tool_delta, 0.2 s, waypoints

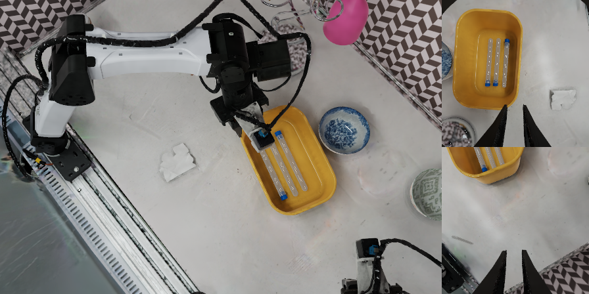R 256 765 -78, -3 95 31, 100 1 8, 25. L 51 768 234, 17 91 -37, -90 -2 -44, 25. Camera 900, 0 97 25, 100 0 0

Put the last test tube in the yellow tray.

done
